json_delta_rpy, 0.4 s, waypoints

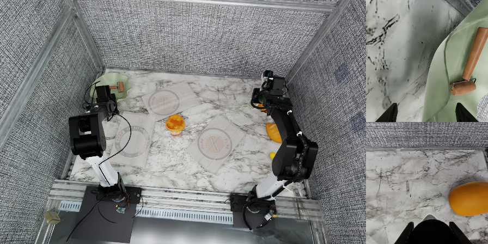R 491 -323 187, 72 -2 -70, -3 -100 0, 39. L 456 432 54, 61 20 -77, 73 25 64, 65. Camera -139 26 983, 48 1 -87, 7 -100 2

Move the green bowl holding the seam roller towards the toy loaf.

{"right": {"position": {"x": 0.4, "y": 0.0, "z": 1.0}, "rotation": {"roll": 0.0, "pitch": -0.1, "yaw": 0.0}, "grip": 0.00}, "left": {"position": {"x": 6.1, "y": 2.5, "z": -1.5}, "rotation": {"roll": 0.0, "pitch": -0.1, "yaw": 0.0}, "grip": 0.03}}
